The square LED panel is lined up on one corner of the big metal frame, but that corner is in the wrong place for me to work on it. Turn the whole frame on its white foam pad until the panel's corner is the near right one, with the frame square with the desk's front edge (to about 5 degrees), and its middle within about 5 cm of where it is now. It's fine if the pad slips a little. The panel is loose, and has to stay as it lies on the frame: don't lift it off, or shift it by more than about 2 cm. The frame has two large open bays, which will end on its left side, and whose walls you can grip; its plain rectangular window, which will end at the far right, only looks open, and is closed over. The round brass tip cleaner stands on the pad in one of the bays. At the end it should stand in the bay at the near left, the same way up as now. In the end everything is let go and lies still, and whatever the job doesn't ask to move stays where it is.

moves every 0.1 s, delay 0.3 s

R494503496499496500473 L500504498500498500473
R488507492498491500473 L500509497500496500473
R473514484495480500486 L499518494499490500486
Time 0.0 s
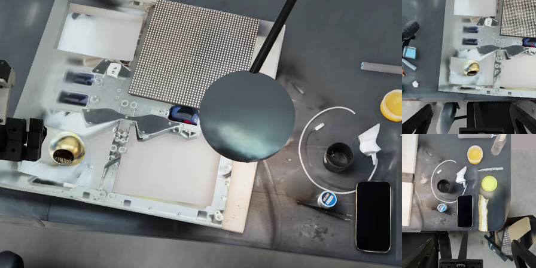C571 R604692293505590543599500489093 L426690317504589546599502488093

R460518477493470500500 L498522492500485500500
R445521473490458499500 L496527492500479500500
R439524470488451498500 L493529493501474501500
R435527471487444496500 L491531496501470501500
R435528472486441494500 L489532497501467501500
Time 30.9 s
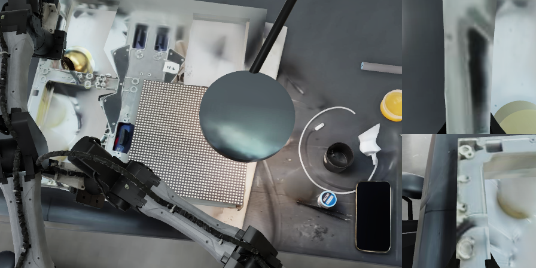C571 R432759309432573510515501599020 L415760393504594533599501486027

R499501494499496500490 L493501491496498500490
R499501494499497499490 L493501491496498500490
R499501494 L493501491496498500490
R499501494 L493501492496498500490
R499501494 L493501492496498500490
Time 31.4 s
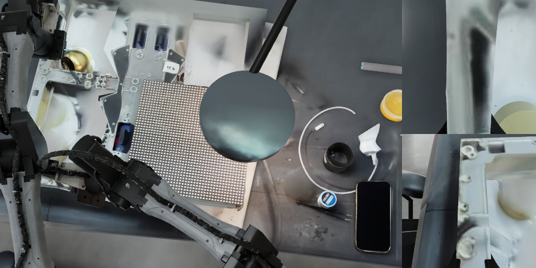C571 R432759309431572508512500599019 L415760393504594533599500487026

R499501495 L494501492497498500490
R499501495 L494501492497498500490
R499501495 L494502492497498500490
R499501495 L494501492497498500490
R499501495 L494501492497498500490
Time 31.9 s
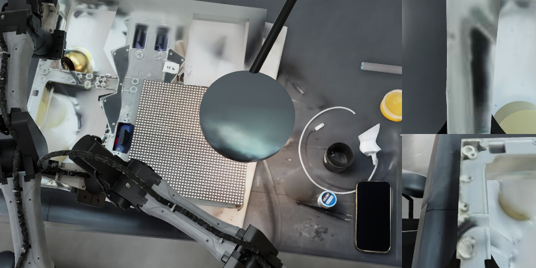C571 R432759309431572508511500599019 L415760393504594533599500488026

R499501496 L494501492497499500490
R498500496 L494501492497499500490
R498500496 L494501492497498500490
R498500497 L494501492497499500490
R498500497 L494501492497499500490
R498500497 L494501493497499500490
R498500497 L494501493497499500490
R498500497 L494501493497499500490
R498500497 L494501493497499500490
R499500497 L494501493497499500490
R499500498 L495501493497499500490
R499500498 L494501493497499500490
R499500498 L494501493497499500490
R499500498 L494501493497499500490
R501499499500500500532 L498500496498499500517
R502499500500501500532 L502500500500500500517
R505493502500501499525 L502499500500500500515
R509492513503504501500 L506493520509503501500
R513487513503505501500 L509492522510504502500
R524474511503506500500 L509486520510505502500
R535463510502507499500 L509479519511505502500
R550452508501509497540 L508469517512505502500
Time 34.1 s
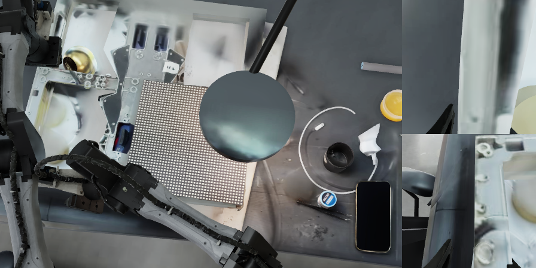C571 R431760305431572504509503600050 L412762387504597524600498492042

R560440509501511496540 L506459520515504503500
R570431516503515496523 L506447523518505503514
R574424524505518499500 L505437527522504504514
R573424523507518501500 L511431530525505504540
R569429525510518503500 L520429532527506504533
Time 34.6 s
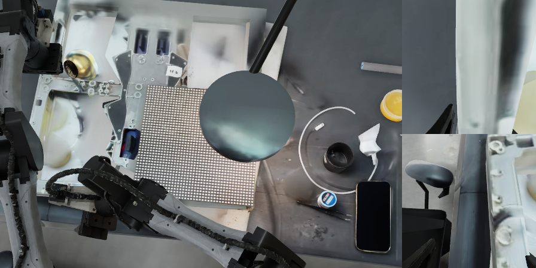C571 R442756295434575500507506600091 L413761379505599514600496493045

R566435532513519504500 L532440533528507503517
R566437535514519505500 L539452534527507503500
R564440540516520506500 L546464537527508503500
R561442541517519506500 L547470545529508502500
R550449542518518506500 L541471549530507502500
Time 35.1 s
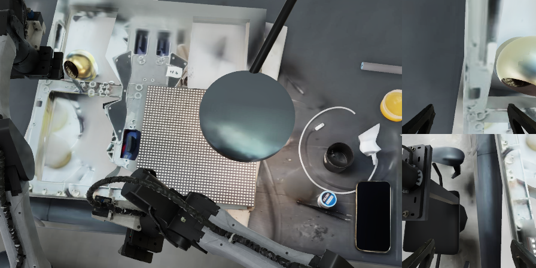C571 R471741281442581497515515598092 L414749368504599511600497496088

R541456542517517505500 L534470552531506502500
R527464545517515505500 L525466556532505502500
R518469547517514505500 L521466556530506501500
R512470548517514506500 L519466556529507501500
R511469548517513506500 L518466555528507501500
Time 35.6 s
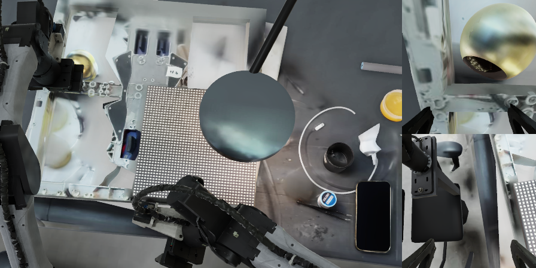C571 R486733278442582500521515597092 L424751364503599511600498494088

R510468548518513506500 L518466554528507501500
R510467549518513506500 L519466553527507500500
R508469544517512506500 L516467550526507500500
R503475533515509505500 L510471546524505500500
R499484522511505503500 L503476541521503500500
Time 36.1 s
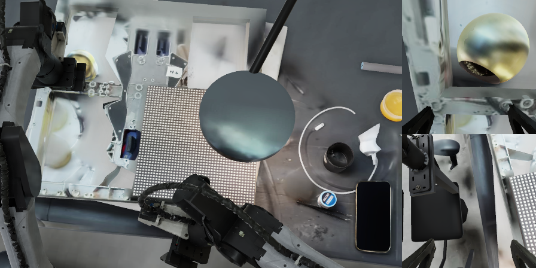C571 R489732281443582505526512596092 L426750367502599516600499493088

R498494513507503501500 L500483536517502500500
R499499508504502500500 L499489530514501500500
R499499504 L499493524511500500500
L499497518508500500500
L499498512505500500500
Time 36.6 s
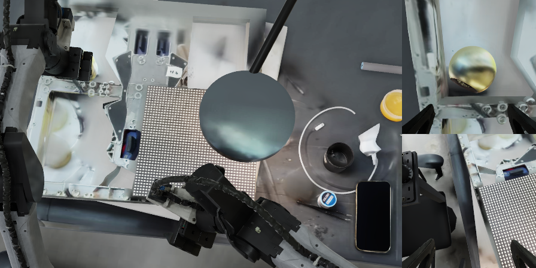C571 R491726289440578519533503595092 L429744373503596528599500489088

L499500508503500500500
L500501504
L500502502
L500503501
L499503499
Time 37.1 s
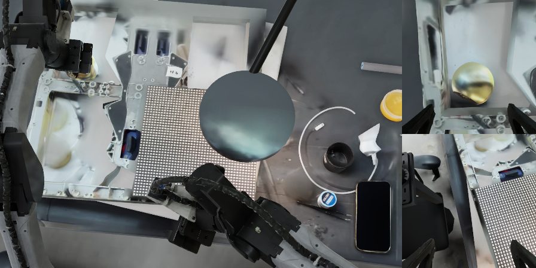C571 R491725290440577521534501594092 L429742377504593536599500489088

L499503499
L500504499
L500504499
L500504499
L500505498
L500505498
L500505498
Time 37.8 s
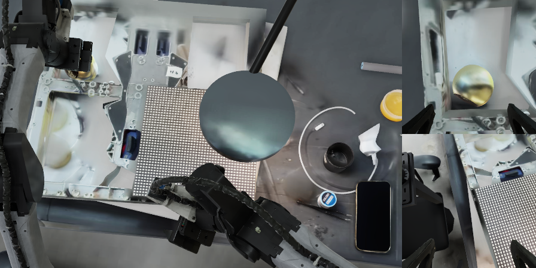C571 R491725290440577521533501594092 L429741378504593537599500489088

L504509499498500500494
L508511499499500500494
L508517502
L509523504
L507530506
L503532505
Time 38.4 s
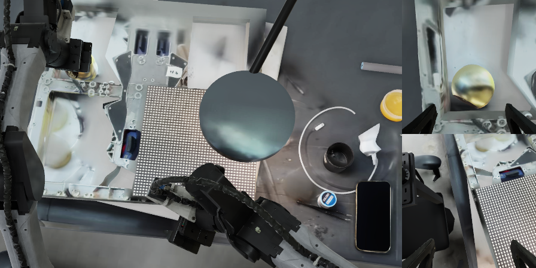C571 R491725290440577520533501594092 L430743378504593536599500488083

L501528505
L500521504
L500516504
L501515503
L501515502
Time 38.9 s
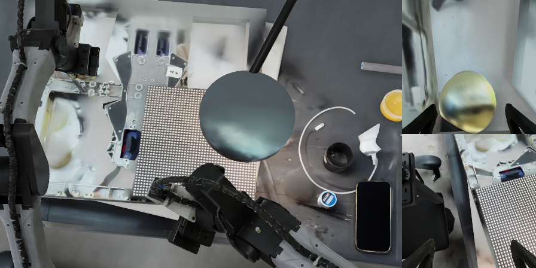C571 R491725290440577520533501594092 L432752381505593535599500487083

L501516500
L501516500
L501516499
L501513499499498500482
L501511498499498500482
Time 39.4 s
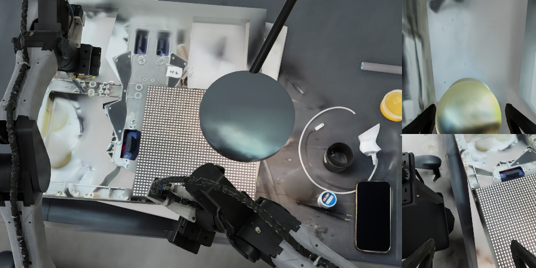C571 R491725290440577520533501594092 L432755382505593537599500487083

L501509497499498500490
L501509497499499500492
L501508497499499501492
L501508497499499501492
L501508497
L502508497
L502508497
L502508497
L502508497
L502508497
L502508497
L502508497
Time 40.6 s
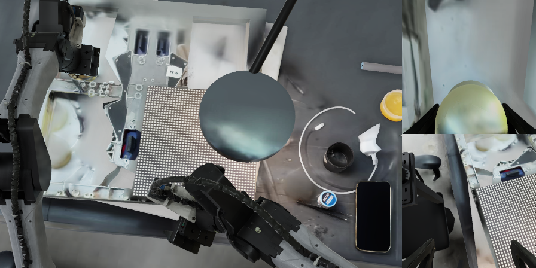C571 R491725290440577520533501594092 L432757383504593537599500488073

L502508497
L502508497
L502508497
L502508497
L502508497
L502500498
L501491499
L501477500
L501464500
L501452499
L500445496
L499452482
L499457469
L499462452
L499461444504499500490
